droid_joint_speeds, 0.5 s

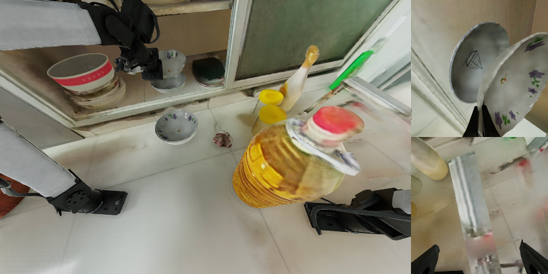R joints -41 90 111 -88 -16 -36, 271 -573 324, 48 -4 -88, -3 -100 3, 92. L joints -26 106 94 -41 -20 -114, 461 233 215, 68 5 -73, 73 5 68, 3. Camera -20 6 459, 56 6 -82, 6 -100 -3

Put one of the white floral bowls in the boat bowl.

[0.00, 0.00, 0.00, 0.00, 0.00, 0.00, 0.00, 0.00, -0.01, -0.01, 0.02, 0.01, 0.01, 1.00]
